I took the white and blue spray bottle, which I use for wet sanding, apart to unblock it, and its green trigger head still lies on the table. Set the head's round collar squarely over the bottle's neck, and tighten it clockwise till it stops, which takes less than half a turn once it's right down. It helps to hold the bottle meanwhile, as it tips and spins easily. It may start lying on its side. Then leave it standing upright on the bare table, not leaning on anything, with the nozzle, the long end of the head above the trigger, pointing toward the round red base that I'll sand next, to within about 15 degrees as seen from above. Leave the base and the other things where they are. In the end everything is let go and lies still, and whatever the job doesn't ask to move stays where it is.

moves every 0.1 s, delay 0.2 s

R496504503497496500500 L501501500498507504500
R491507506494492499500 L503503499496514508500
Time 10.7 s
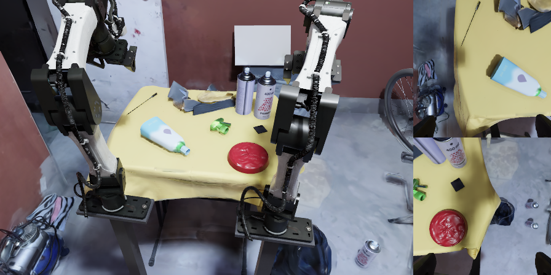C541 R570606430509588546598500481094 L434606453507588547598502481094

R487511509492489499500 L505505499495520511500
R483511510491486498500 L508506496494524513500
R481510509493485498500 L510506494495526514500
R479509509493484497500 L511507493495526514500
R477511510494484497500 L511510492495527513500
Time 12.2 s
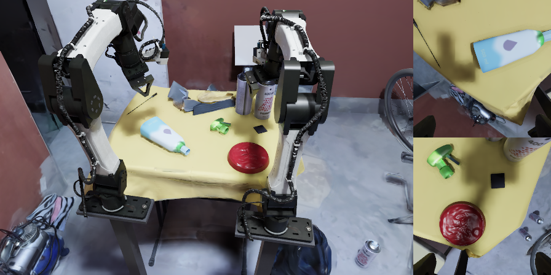C541 R546626448495597525595497531094 L450620451507596526546520414094

R473523522497486497500 L516523500497527510500
R472522523497486497500 L516523500497527510500
R472519525498486497500 L516523499496528510500
R472516526499487497500 L516523499496528510500
R473517525498487497500 L515523499496528510500
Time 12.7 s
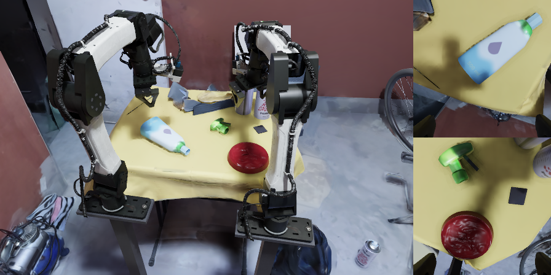C541 R535638455494599516588498547094 L457629450505598519513519403094

R473518524498487497500 L514524498496528510500
R473520523497487497500 L513523498496528510500
R473521521496487496500 L512523498495528510500
R473522521496487496500 L511523498495528510500
R482514512496490497500 L506516498496520508500
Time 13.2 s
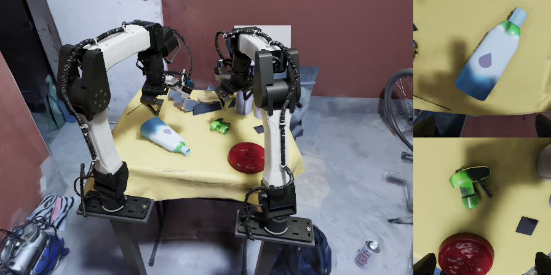C541 R524648464494599511580498560094 L464637449501599514478514404094

R485514508495491497500 L504515497496519507500
R487513505495492496500 L502513496496518507500
R486514505494492496500 L502514495495518508500
R490513498493493496500 L501512495495514507500
R493512495492493496500 L500512496495512506500
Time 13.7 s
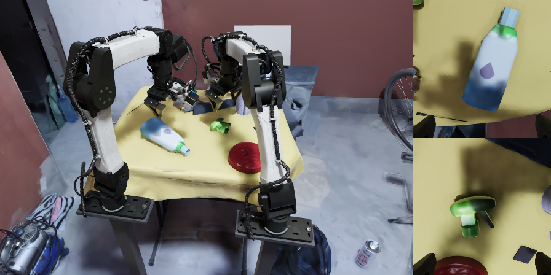C541 R516654473495599510573497569094 L468642450498599512454510412094

R496509494492494496500 L498511496496511506500
R495508495493494496500 L498511495496510506500
R495509493493495496500 L498511495495509506500
R495510491492495496500 L498511495495509506500
R496509492492495496500 L498511495495508506500
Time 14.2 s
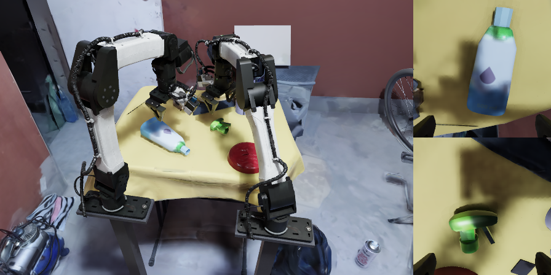C541 R513659476497600507569497573094 L470645450496599511443507418094

R496509493493495497500 L498509495496508505500
R497509491493495497500 L498509494496508505500
R498506489493496497500 L497508494496506505500
R499503490494497497500 L497507494496504504500
R500502490494498497500 L496506494496503504500
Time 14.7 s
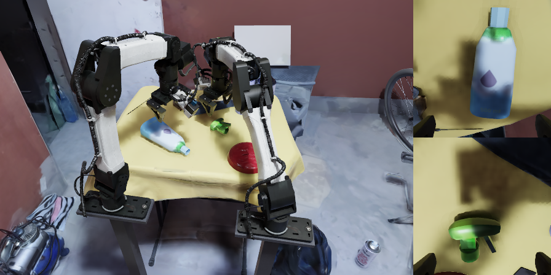C541 R511662477498600505566498575094 L470647450495599510437504422094

R500502489494498497500 L496505494496503504500
R500503489494498497500 L495505493496503504500
R500504488494498497500 L496505493496502504500
R500503489495498498500 L496504493497502504500
R501502492496499498500 L496503494497501503500
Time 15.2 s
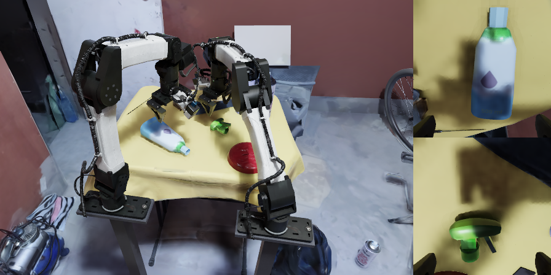C541 R510662477499600503565498576094 L470648451494599510436503424094

R502500495 L496502494497501502500
R502500498 L496501495497500502500
L496500495
L497500497
L498499498
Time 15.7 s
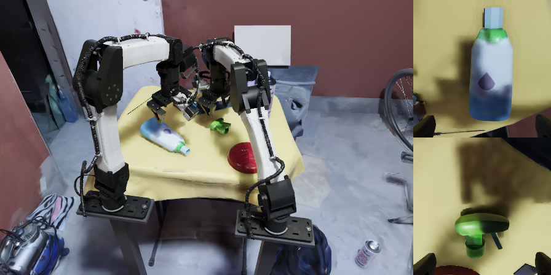C541 R510662474501600499564500577094 L470649450492599508434500425094

hold
hold
hold
hold
hold
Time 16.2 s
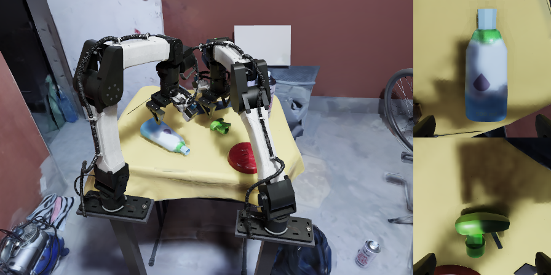C541 R510662474501600499564500577094 L469649448490599506434498425094

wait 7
R500506500 L498512501
R500511498500499501500 L495526502501501499500
R500517497 L493539502
R500519496 L494543506502501498500
R499513500503499501500 L498539512505501497500
R499507503505500502500 L501535515506500496500
R498502504506500502500 L502531514505500497500
R498501504506500502500 L502526513505500497500
